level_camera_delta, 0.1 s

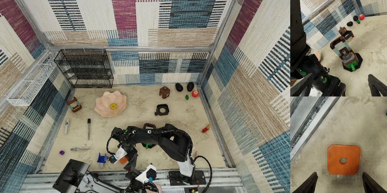R -123 866 254, -18 97 -17, -64 1 76, 74. L -19 708 178, 26 16 95, 76 57 -31, 90. Camera 893, -1 77 64, 100 1 0

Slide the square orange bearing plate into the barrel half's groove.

R492512500501502502499 L500500500500500500501
